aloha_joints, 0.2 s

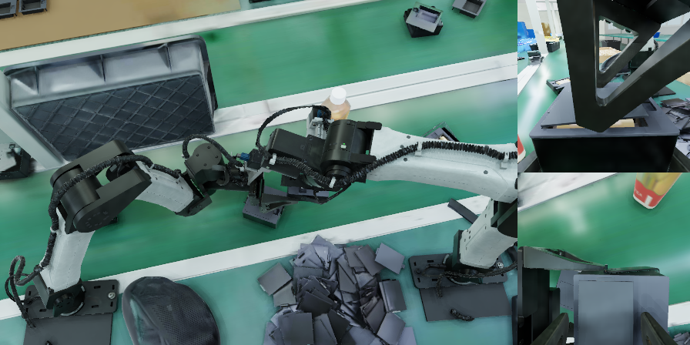R joints 71 100 91 -68 23 77, 185 -94 177, 43 7 -90, -14 -98 -14, 59. L joints -57 127 56 72 42 0, 186 -75 127, -16 -99 3, -99 16 -2, 83. Camera -148 7 884, 43 -1 -90, -7 -100 -2
[-0.990, 2.208, 0.985, 1.264, 0.741, -0.007, 0.88, 1.231, 1.740, 1.591, -1.191, 0.396, 1.350, 0.63]

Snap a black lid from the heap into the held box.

[-0.985, 2.206, 0.986, 1.205, 0.728, -0.006, 0.64, 1.230, 1.731, 1.590, -1.199, 0.378, 1.344, 0.64]
